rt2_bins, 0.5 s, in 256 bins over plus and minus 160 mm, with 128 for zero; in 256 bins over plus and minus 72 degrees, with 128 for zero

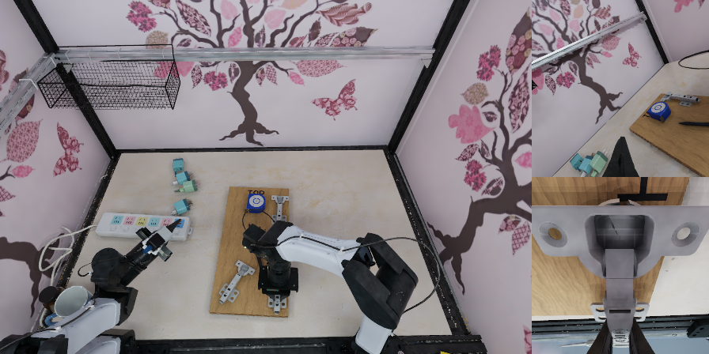R 138 -81 51, -27 2 -96, -8 -100 0, 16. L 286 182 207, 75 -65 9, -52 -68 -52, 0. Camera -118 -52 883, 63 0 -77, -2 -100 -1

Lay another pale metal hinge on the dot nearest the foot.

0 128 128 125 128 128 128 255 128 128 128 128 128 128 255
